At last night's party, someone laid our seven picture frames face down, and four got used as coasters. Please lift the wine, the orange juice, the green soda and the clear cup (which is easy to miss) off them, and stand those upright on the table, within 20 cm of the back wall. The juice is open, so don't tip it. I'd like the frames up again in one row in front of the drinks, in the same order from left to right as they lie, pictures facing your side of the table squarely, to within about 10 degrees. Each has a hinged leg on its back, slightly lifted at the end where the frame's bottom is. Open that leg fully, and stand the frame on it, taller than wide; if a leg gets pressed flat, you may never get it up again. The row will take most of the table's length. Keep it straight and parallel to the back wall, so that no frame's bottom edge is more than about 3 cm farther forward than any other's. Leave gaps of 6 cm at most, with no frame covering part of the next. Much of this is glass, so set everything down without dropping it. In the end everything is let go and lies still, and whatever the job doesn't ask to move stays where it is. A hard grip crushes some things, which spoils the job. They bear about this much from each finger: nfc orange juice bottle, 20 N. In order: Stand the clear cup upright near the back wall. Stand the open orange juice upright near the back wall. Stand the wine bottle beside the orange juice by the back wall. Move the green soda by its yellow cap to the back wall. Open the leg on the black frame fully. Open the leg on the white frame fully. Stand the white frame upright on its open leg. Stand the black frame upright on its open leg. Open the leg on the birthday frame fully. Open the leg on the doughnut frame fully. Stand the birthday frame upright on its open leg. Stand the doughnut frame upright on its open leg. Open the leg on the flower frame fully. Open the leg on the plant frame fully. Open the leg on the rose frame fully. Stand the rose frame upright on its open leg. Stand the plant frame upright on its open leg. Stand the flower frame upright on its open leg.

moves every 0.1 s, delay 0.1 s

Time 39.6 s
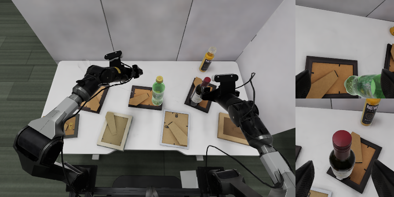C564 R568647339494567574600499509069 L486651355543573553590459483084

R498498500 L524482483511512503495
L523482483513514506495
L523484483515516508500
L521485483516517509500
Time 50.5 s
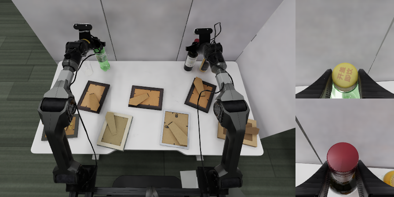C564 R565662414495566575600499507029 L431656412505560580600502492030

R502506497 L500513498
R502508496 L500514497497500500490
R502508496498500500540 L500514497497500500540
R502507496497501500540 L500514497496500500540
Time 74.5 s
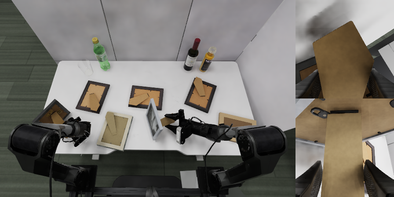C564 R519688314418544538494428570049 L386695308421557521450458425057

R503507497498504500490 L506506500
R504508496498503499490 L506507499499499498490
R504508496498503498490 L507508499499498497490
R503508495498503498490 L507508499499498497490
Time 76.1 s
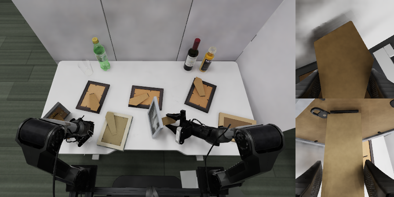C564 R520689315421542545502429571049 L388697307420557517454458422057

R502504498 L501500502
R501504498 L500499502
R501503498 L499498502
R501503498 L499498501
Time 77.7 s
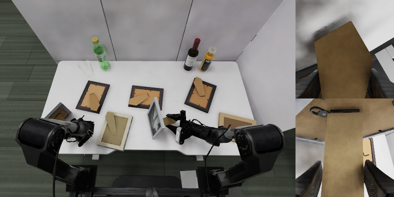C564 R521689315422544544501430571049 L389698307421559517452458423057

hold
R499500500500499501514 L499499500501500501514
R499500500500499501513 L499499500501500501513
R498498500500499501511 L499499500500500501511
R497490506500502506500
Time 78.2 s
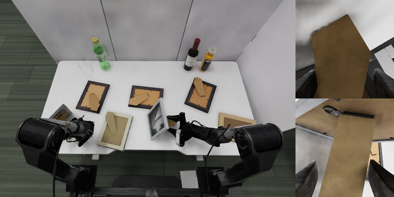C564 R521693312423549540494431572061 L389698307420558517453458422069

R497488509501504506500
R497488509501503506500
R497490507501502505500
R504486504501505500500 L506493499498499496500
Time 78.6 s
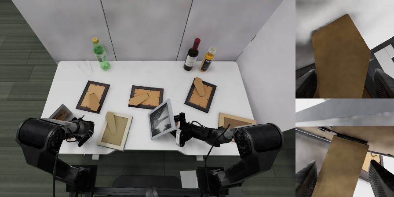C564 R521692312421547541497431573061 L389697307420558517453458422069

R511481501502507496500 L511485497496498493500
R515475497501510491500 L515475495494496489500
R517475492499511488500 L516470493492494487500
R520485495497514489500 L516471493497492486500
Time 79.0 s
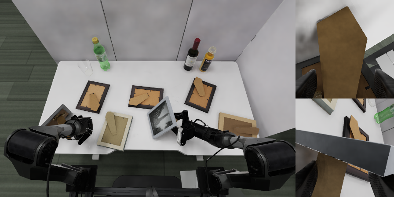C564 R524681314428548550501428570061 L393690308425565513451460422069

R523497499496516491500 L515475493503491486500
R524501503497517492500 L514473495509490484500
R524499507498518493500 L514468497511490483500
R523493509498519494500 L513467498512491482500
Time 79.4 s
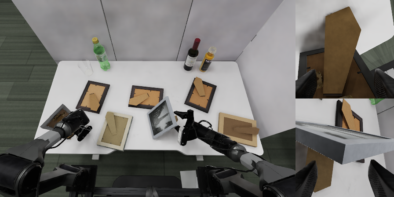C564 R530678315442554561507429570061 L397680307436576511454474415069

R522490511497519494500 L512468499512490482500
R519486512496518496500 L509473500513488483500
R516483513495518499500 L507476501513487485500
R514483510493517502500 L504481502513485486496
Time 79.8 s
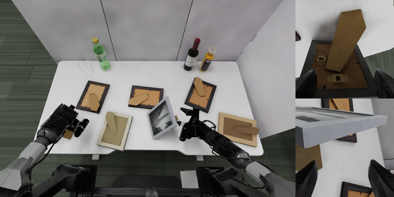C564 R535675318455558568517431570061 L400671306448584515461492408069

R512485508491516504500 L502484503512483487500
R511487505490516506500 L501487504512482488500
R510488504489516507500 L500489504512481489500
R509489502487516509500 L499490504513480490500
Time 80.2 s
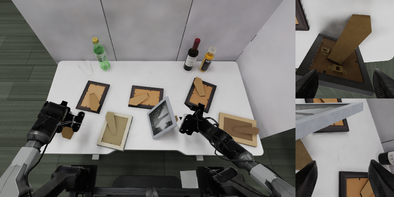C564 R540669322466562571537439571061 L400666307457589516480508402066

R508490500486516511500 L498491505513479490500
R506491498486515512500 L498492506512478490500
R505491497486515512500 L497493507512478490500
R504492497485515512500 L497494507511478491495
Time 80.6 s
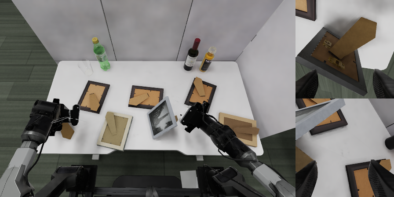C564 R542666323469566568554454570061 L399664307461590517502519402066

R503492496485515513500 L496495507511478491495
R502493495485515514500 L495496507510477491500
R501494494484515514500 L495498508510477491500
R499494493484514515500 L495499508509477491500
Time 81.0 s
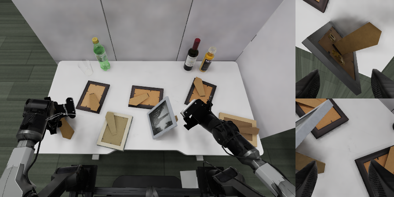C564 R543664322469572562574477564061 L397662308465592517530528409062

R497495493484513515500 L494499508509477491500
R495496493484512515500 L494499507509477491500
R494496492483512515500 L493499507509477491500
R493497492482512514496 L493499508509477492500
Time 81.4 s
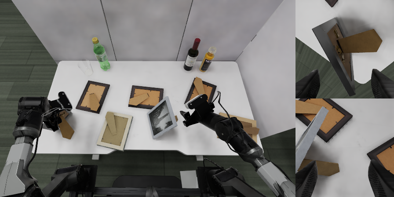C564 R542662321465575556585500553061 L395662308469594515554531422062

R491498492482511514500 L493499508509477492500
R489499491482510514500 L493499508508478492495
R487499491481510515500 L493498508508479492495
R485500490480508514500 L496499507506485494500
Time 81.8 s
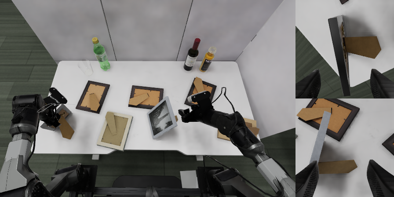C564 R540661320460577549589521541058 L394662309472595515571531437059

R484500490481507512500 L498500506504492496500
R487501491485504509500 L499500505503496498500
R489502492489502506500 L499500504502498499500
R490503492491500505500 L499500504502498499500
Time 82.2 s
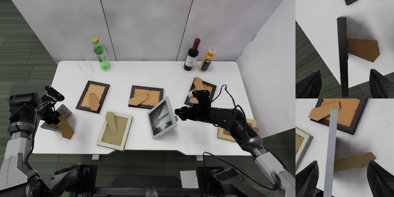C564 R536661318453579540588539527058 L393662310473595515577530444058

R490503493491500504500 L499500504502498499500
R490503492491499503500 L499500504
R490502492491499503500 L500500504
R491502492492499503500 L500499503
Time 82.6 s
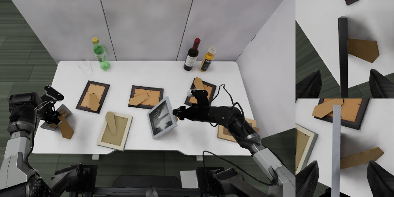C564 R534662317450579535587545522058 L393662310474595515578530445058

R493501494495498502500 L499499503
R495501494497498501500 L500499502
R496500495498498500500 L500500502
R496500495498497500500
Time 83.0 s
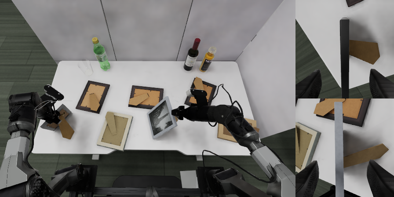C564 R533663317449580532586547519058 L393662310474595516578530446058

R497500495498497500500
R497500496498497500500
R498501496
R498501498
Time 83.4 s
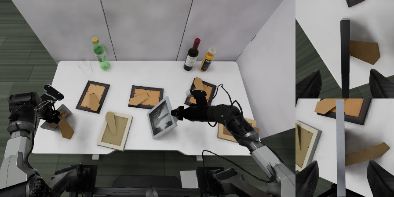C564 R532663316448580530586548520058 L393662311474595516579530446058

R499500499
hold
hold
hold
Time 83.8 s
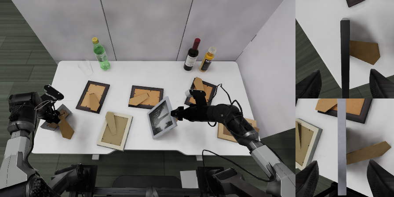C564 R532663316448580529585548520058 L393662311474595516579530446058

hold
R497503504498499499500 L499505501
R494505508495497498500 L498509502
R493506511493496498500 L497513502500501501500
R493507511493496498500 L497516501
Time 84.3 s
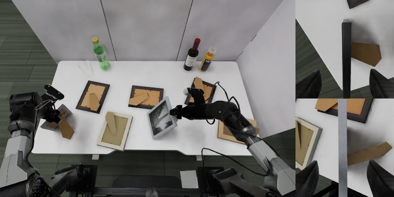C564 R530664318448582524585548520058 L393663312474595517578531446058

R490513508495497499492 L496520501500501501494
R488519507498499499492 L494522501500501501494
R487522506500500500492 L492523501500501501490
R487521507 L492522501499500501493
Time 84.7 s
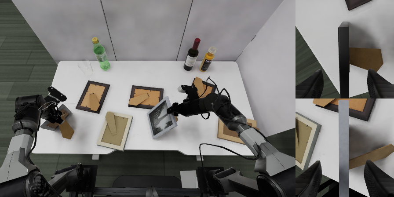C564 R527668320448584519585548521050 L392669313474595518578531446051

R491518505 L493517501
R494514504500501500492 L495513499499501501493
R496512503500501500492 L495511498499500501493
R498509502500501499483 L496508497499500501483
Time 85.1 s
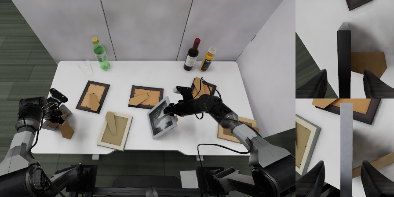C564 R523673322448583519585549521041 L391674314474595518578532446042

R500506501501501499487 L497505497498500501486
R501504500501501499494 L498503497498500501493
R502504500 L498503496
R502504500 L498502496
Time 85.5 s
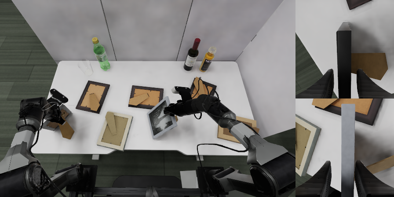C564 R522674322448583519585549521027 L390675314474595518578532446027

R503504500 L499502497
R502503500500501500473 L499502497499501501473
R502502500500501500473 L499501497499500500473
R501500500500500500487 L500501498500500500488
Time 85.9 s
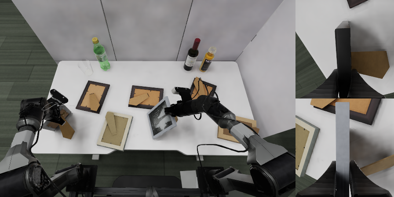C564 R523675322448583519585548521013 L390675314473595518577532445013

R501500500500500500488 L500501498500500500488
R501500500500500500488 L500501499500500500488
L502501498503500504490
L504502497505500509490
L501502499504500508490
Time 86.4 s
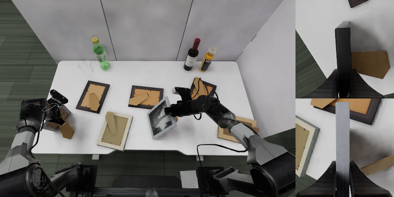C564 R523675322448583519585548520013 L390675314471594519577534447013

L497502502502501505490
L494503503
L493503504
L492502504500502503490
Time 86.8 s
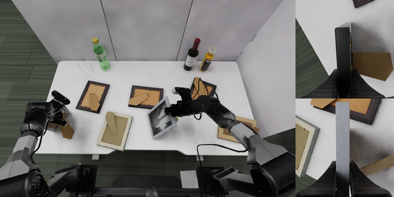C564 R523675322448583519585548520013 L390675314467592522577540449014

L493501505500503504490
L494501505500503503490
L494501505500503503490
L495501504500503503490
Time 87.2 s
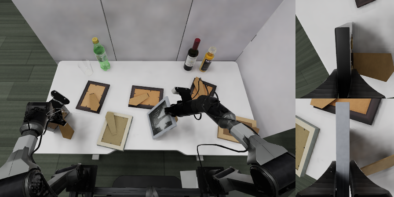C564 R523675322448583519585548520013 L390675314467592522577540450014

L495501504500503503490
L495501504500503503490
L495501504500503503490
L496501503500503502490
L498501501
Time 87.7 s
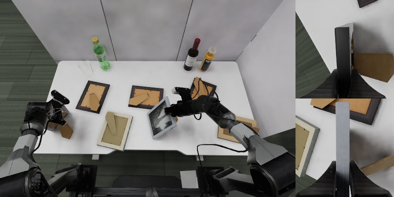C564 R523675322448583519585548520013 L388675315465591523575542449014

hold
hold
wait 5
R500495500 L501495499
R500489500 L501489499
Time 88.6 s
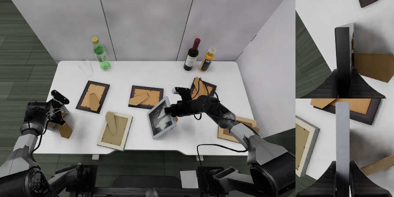C564 R523675322448583519585548520013 L388675315465590524574543448014

R500481499 L501481499
R499473501 L501473499
R499469500502497500490 L498470501504493498490
R499467498505493500490 L495470502507487496490
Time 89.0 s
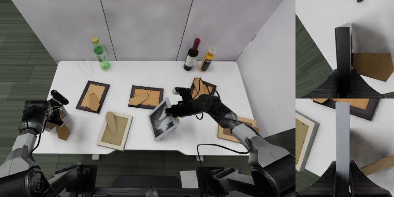C564 R524672320450585516586547522013 L387672314465592519573540445014

R501470497507487498490 L493472501510482494490
R502474497509484496490 L493475500511479492490
R503479500510482495490 L494479501512477491490
R503482502511482495490 L494480502512476491490
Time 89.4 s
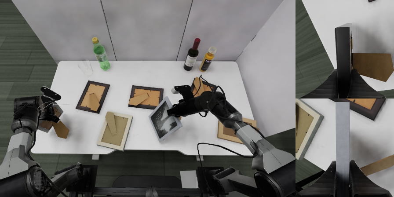C564 R524666318451586513583541538013 L385668313467593518583537459014

R502483502512482495490 L495483502512476492490
R501484503512482495490 L495485502511476492490
R501484503512482495490 L495487502511476492490
R500485504512482495490 L495487503511476492490
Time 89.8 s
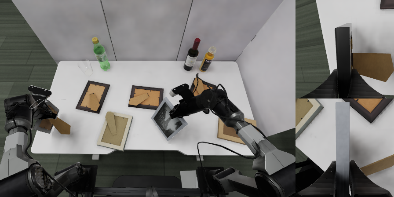C564 R526664317456589511574529561013 L382666312471594518594532487014

R500485503512482496490 L495488503511476492490
R499485503513482496490 L495488503511476492490
R499485503513481496490 L495488504511476492490
R499485503512481496490 L495488504511476492490
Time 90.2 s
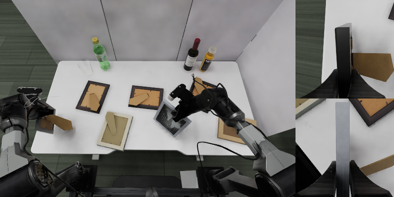C564 R527663317460591511560517579013 L380666312474595518596524513014

R499486503512481496490 L496488504511476492490
R499486503512481496490 L496488503511476492490
R499487503512481496490 L496489503511476492490
R499487503511481496490 L495489503510476492490
